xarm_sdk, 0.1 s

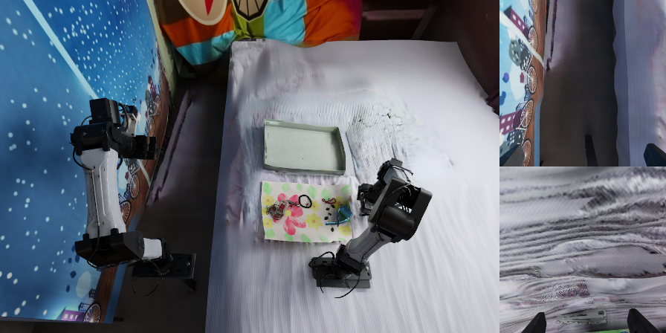R 230 -420 20, 0 13 -99, -99 11 1, 66. L 275 351 311, 49 -1 -87, -1 -100 0, 95. Camera -196 5 981, 53 1 -85, 2 -100 0
right.set_servo_cartesian([229.9, -419.7, 20.0, 179.4, 7.3, -96.2])
right.set_gripper_position(589)
left.set_servo_cartesian([275.4, 351.3, 310.6, 179.9, -29.1, -0.4])
left.set_gripper_position(850)

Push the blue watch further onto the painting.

right.set_servo_cartesian([235.4, -403.0, 7.8, 179.7, 9.1, -95.9])
right.set_gripper_position(596)
